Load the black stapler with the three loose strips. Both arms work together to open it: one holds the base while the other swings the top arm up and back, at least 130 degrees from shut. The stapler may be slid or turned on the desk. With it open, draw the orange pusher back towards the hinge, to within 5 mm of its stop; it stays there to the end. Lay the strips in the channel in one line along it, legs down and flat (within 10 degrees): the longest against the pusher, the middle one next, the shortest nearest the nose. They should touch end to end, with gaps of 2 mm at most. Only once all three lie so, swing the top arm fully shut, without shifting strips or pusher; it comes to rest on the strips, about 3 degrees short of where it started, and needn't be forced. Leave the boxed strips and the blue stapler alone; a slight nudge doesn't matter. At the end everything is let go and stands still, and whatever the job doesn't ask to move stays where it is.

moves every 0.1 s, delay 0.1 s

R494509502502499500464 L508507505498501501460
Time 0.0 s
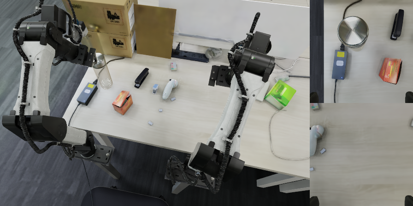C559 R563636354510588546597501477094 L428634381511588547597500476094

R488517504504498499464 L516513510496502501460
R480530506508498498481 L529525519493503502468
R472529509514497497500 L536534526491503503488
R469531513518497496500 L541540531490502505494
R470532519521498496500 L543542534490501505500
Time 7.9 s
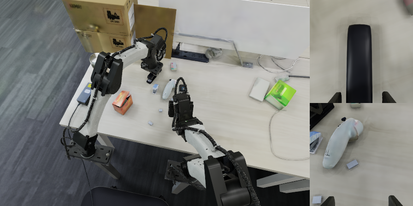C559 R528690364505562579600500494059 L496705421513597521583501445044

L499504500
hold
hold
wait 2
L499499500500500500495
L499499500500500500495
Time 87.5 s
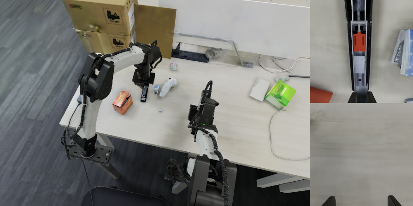C559 R552695359515566574598500480057 L483699390498600495599501486011

L499507499
L499507500
L499508499
L499508499
L499506499
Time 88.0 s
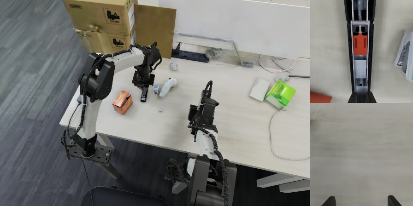C559 R552695359515566574598500480057 L483701390498600495599501486011

L499504499
L499503499
L499502499
L499502499
L499502499
L499502499
hold
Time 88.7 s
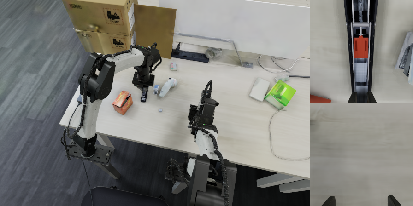C559 R552695359515566574598500480057 L483702390498600495599501486011

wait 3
L500495499
L500490499
L500482499
L500474499
L502467499
L503463499
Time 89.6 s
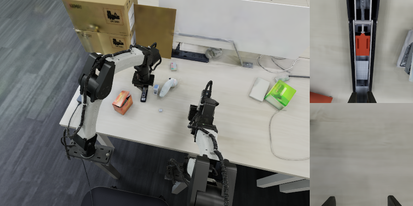C559 R552695359515566574598500480057 L483700391498600495599502486011

L501469498
L500477496
L500487495
L501493497
L501497498
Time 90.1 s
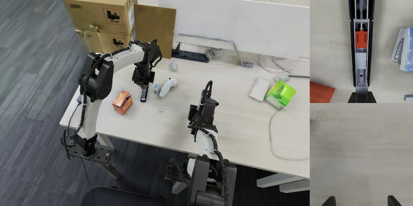C559 R552695359515566574598500480057 L483696391497600494599502486011

L501502498
L502504498
L503503500
L504499501
L504497501
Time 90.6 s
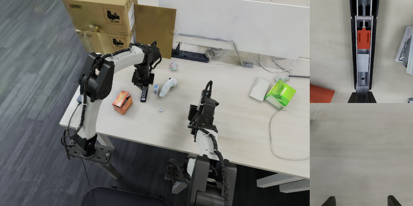C559 R552695359515566574598500480057 L482699390497600494599502486011

L503496501
L503496500
L503495500
L502496499
L502496499
L502496500
L502495500
L501495500
L501496500
L501496501
L501496501
L501496501
L500496501
L500496501
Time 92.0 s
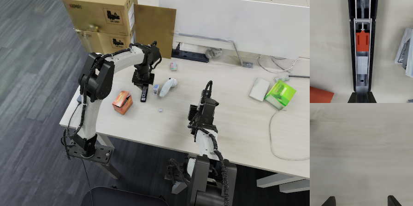C559 R552695359515566574598500480057 L482699390497600494599502486011

L500497501
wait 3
L500501500
L500503499
L500505499
L500508499
L499510499
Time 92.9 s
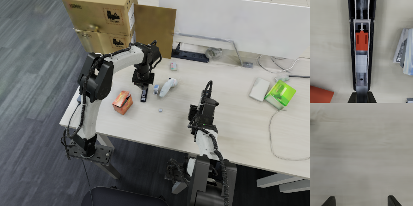C559 R552695359515566574598500480057 L482699390498600495599501486011

L499511499
L499512500
L500512500
L500510499
L500509499
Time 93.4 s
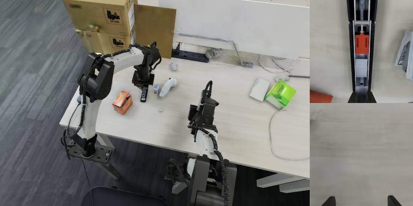C559 R552695359515566574598500480057 L483701390498600496599501486011

L499508499
L499508499
L499508498
L499508498
L499507498
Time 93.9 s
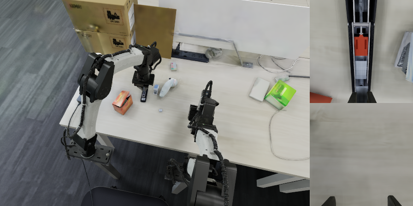C559 R552695359515566574598500480057 L482701390499600496599501486011

L499505499
L499505499
L499505499
L499504499
L500503499
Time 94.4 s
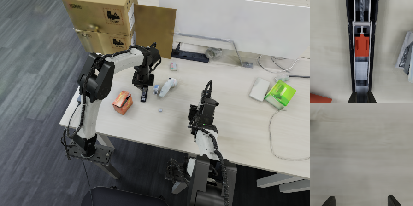C559 R552695359515566574598500480057 L482702390499600496599501486011

L499503499
L500503499
L499503500
L500503499
L499502500
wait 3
L500500500500501500514
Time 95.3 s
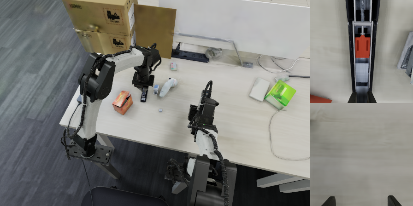C559 R552695359515566574598500480057 L482702390498600495599501486011

L500500500500501500513
L500500500500501500509
hold
hold
hold
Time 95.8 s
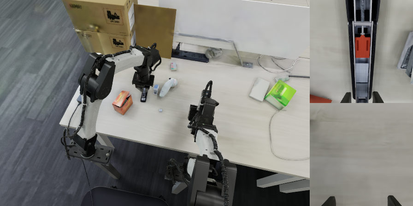C559 R552695359515566574598500480057 L482702390498600495599501486023

L500491500
L500482500
L500472500
L501463500
L508465490502513497500
L514470477504525495500
L517476471506538492500
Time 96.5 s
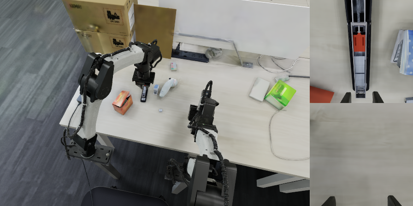C559 R552695359515566574598500480057 L484697389498600495598501479023

L520477471509546489500
L524481478511549485500
L527484482512551483500
L531486480512553482500
L535485478512554482500
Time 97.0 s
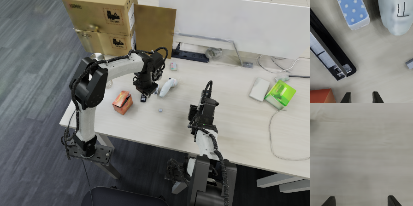C559 R552695359515566574598500480057 L488696377506600499570495429023

L535485479513554481500
L535485480513554480500
L532489482512550481500
L532492482511546482500
L528501487508533485500
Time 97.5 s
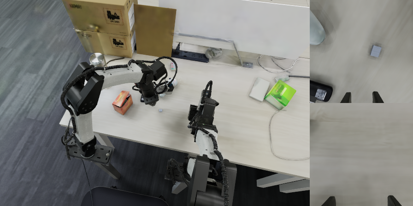C559 R552695359515566574598500480057 L496699368519598499516496401023

L524507491506521487500
L519507497505511489500
L516508499504506491500
L515502500503504492500
L514498500502503493500
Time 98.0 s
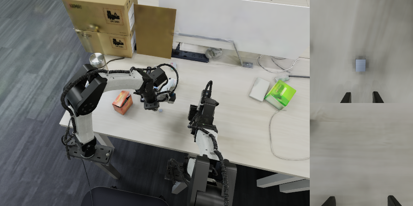C559 R552695359515566574598500480057 L499704366525597500501500400023

L513496500501503494500
L511496498500503495500
L510497497500503495500
L510496497500503495500
L508497497500502496500
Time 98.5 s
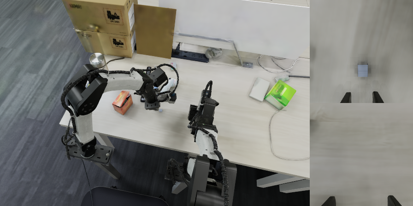C559 R552695359515566574598500480057 L501704366528596500499501400023

L505497498499501497500
L502498499
L501498500
hold
hold
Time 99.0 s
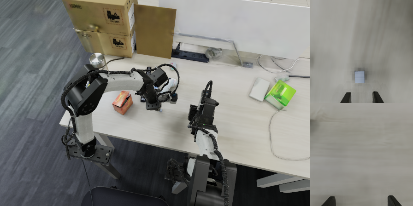C559 R552695359515566574598500480057 L502704366530595499498500400023

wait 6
L501504501501499500500
L502508501501498500500
L502510501501497500500
L502512501
L502513501
L503515501
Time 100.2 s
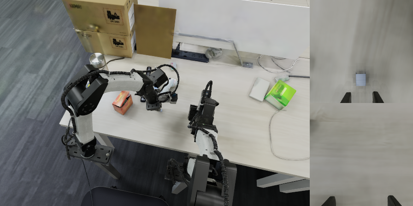C559 R552695359515566574598500480057 L503705366532595500499501400023

L502516500
L502516500
L501513499
L501510499
L500508499
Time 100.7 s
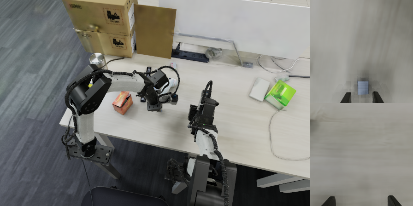C559 R552695359515566574598500480057 L504707367532595500499501400023

L499508499
L499508499499498503500
L499508499499498503500
L499507499
L499502500
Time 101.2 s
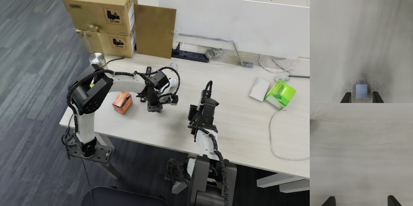C559 R552695359515566574598500480057 L504710366531595499500499400023

hold
L499499502
hold
hold
hold
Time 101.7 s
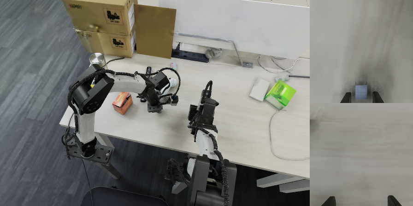C559 R552695359515566574598500480057 L503710366530595500501500400023

hold
L501499500500501500495
L501499500500501500495
L501499500500501500492
L501499500500501500492
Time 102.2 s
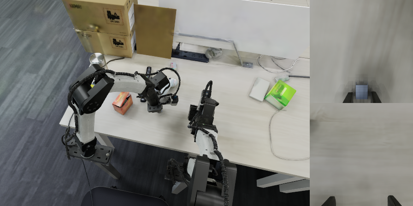C559 R552695359515566574598500480057 L503710366530596500501500400017

L501499500500501500492
L501499500500500499494
L501499501500500499495
L501499501500500499495
L501499500500500500495
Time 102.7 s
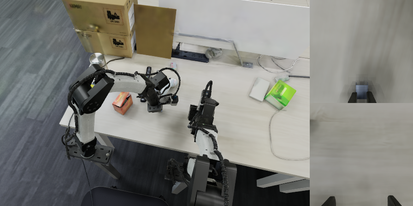C559 R552695359515566574598500480057 L503710366530596500501500400011

L500490500500500500506
L500481500
L500472500
L499466499
L495460502498486502500
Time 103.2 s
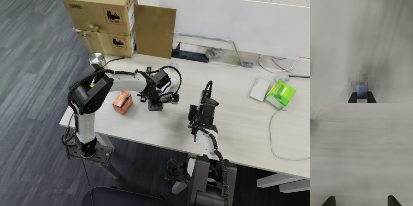C559 R552695359515566574598500480057 L504706367529596500501499400011

L491456504496473505500
L482460510494461508500
L474466513492454510500
L467477515491450511500
L464483517491448512500
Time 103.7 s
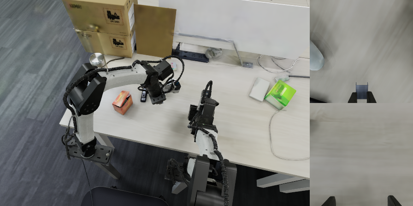C559 R552695359515566574598500480057 L502693370522597503538494408011

L461490521491447513500
L461495522490447513500
L461502521489447514500
L460507519488447515500
L463508516489451514500
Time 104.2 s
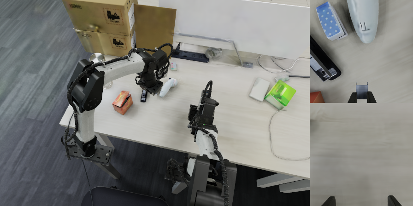C559 R552695359515566574598500480057 L492690380509600502585493447011

L465508514490454513500
L470513510493467510500
L475518506495479508500
L481520502497489506500
L485521499498494505500
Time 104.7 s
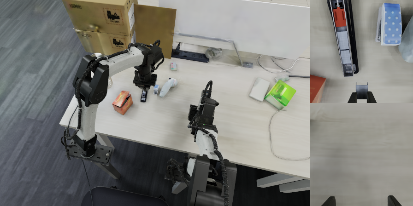C559 R552695359515566574598500480057 L486693384502600496598497481011

L487519499498496505500
L488515501499496504500
L489511502499496504500
L489509501500497504500
L489509501499497504500
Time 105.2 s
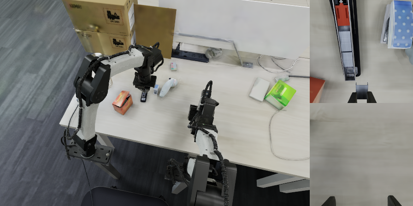C559 R552695359515566574598500480057 L485696384501600495598498483011

L489509501499497504500
L490508500499497503500
L492506500499498502500
L496503500
hold
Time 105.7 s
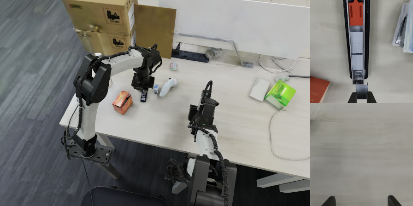C559 R552695359515566574598500480057 L482698384498600494599501485011

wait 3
L499501500
L497502500
L497505500
L498506500
L500507500
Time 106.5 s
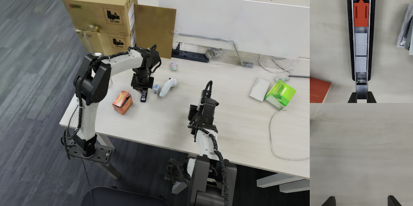C559 R552695359515566574598500480057 L481699384498600494599501486011

L501507501
L501508501
L501508501
L501505501
L501502501
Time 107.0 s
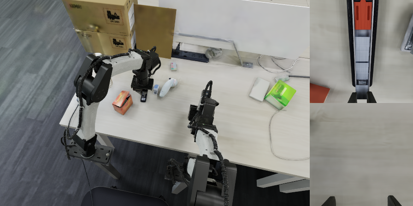C559 R552695359515566574598500480057 L481702384498600494599501486011

hold
hold
hold
L500500500500500500514
L500500500500500500511
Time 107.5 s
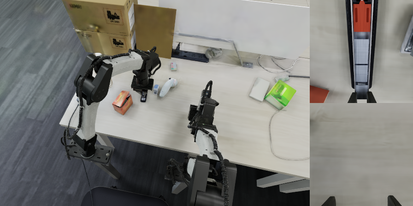C559 R552695359515566574598500480057 L482702384498600494599501486015

L500500500500500500507
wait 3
L500493500
L500487500
L500484502
L500480503
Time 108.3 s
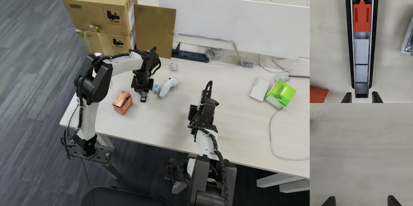C559 R552695359515566574598500480057 L481702384498600494599501486022

L501482504
L500486502
L499489499
L499490499
L500490500
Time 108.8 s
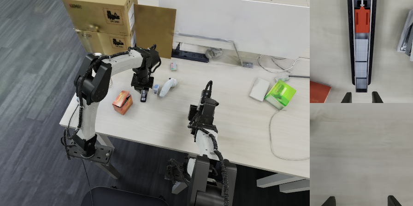C559 R552695359515566574598500480057 L482699385498600494599501487022

L500492500
L500494500
L500497499
L500497500
L501498501
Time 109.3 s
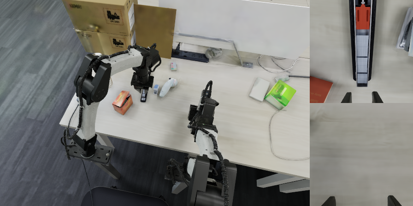C559 R552695359515566574598500480057 L482698385498600493599501486022

L501498501
L501498501
L501498501
L501498501
L501498501
L501498501
L501498501
L501498501
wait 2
L501503501501500500495
L501507501501500500495
L501508501501500500495
L501511501501500500495
L500514500501501500495
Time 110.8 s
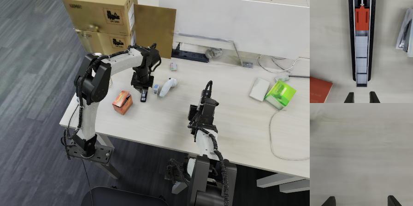C559 R552695359515566574598500480057 L482698385498600494599501486015

L500516499500501500495
L499517498499501500495
L499517498499500501495
L499519498499500501495
L498519497499500501495
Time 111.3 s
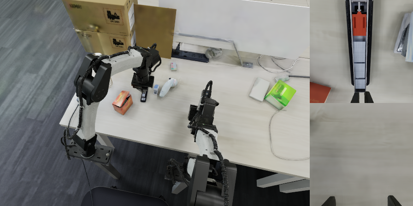C559 R552695359515566574598500480057 L482699386499600496599500486002

L498518496
L498516496
L498514497
L498514497
L498514496
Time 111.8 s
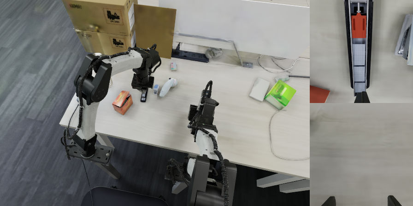C559 R552695359515566574598500480057 L482701386500600496599500486000

L498512496
L499509498
L500507499
L500506499
L499505498
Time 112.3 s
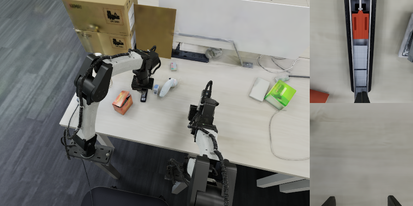C559 R552695359515566574598500480057 L482703386499600495599500486000

L499503498
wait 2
L499502499
L499503499
L499503499
L499503499
L499503499
L499503499
L499503499
L499503499
L499503499
L500503499
L500503503
L500503507
L500503511
L500503514
L500503514
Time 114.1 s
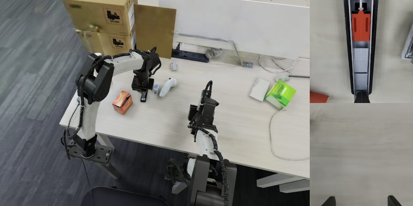C559 R552695359515566574598500480057 L482703386498600494599501485000

L500503512
L500493513
L501484515
L501478514
L500472510
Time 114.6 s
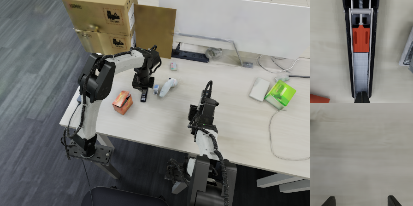C559 R552695359515566574598500480057 L482703389498600494599501486000

L499475504
L498480502
L497484501
L498485503
L499485504
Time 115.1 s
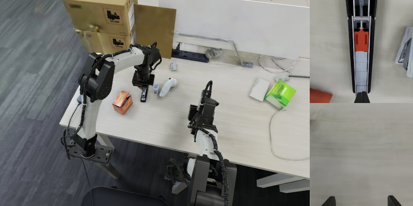C559 R552695359515566574598500480057 L482700389497600494599502486000

L500485504
L500487504
L499490502
L499493500
L500495500
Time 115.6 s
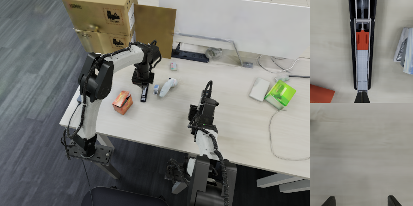C559 R552695359515566574598500480057 L482698390497600494599502486000

L501495501
L502495501
L502495501
L502495501
L502496501
L501497501
L501498501
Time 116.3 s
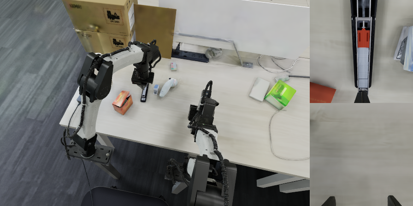C559 R552695359515566574598500480057 L482697390498600494599501486000

hold
hold
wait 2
R488500501500498500500 L502493509504500499540
R477500503501496500500 L503485517508500499540
R458501506501494500500 L506481537515500498528
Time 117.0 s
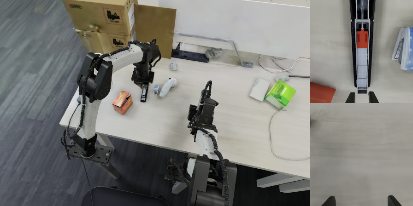C559 R549695360512566574599500484057 L483695392499600497599501486038

R448501507502495500500 L506482552521500498505
R442502508502496500500 L507489567525500497500
R442502510503498500500 L509498577528500497500
R443499513504499500500 L511507580531500497500
R441491519507499501500 L513516582532500497500
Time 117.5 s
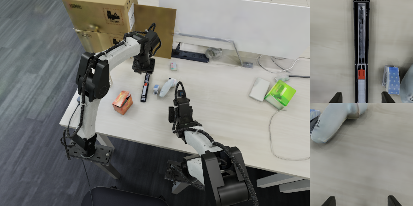C559 R519700361498568573600498505057 L485686415505595530599499486042

R440488523509499502500 L512528567523501499500
R438489523510498502500 L509537552515500500500
R439495523508500502500 L505542533507500501500
R440499523507502502500 L504538522505500501500
R451502523507505503500 L504528515504500500500
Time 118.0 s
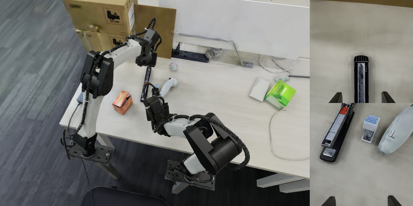C559 R495701367491566575599497514057 L488692427506590543599500486042

R462505520506506503500 L502524511503500500500
R476505516505507502500 L501525508
R481503513505506502500 L500526506
R489499510504505501500 L499525506
R495498507504504501500 L499525505
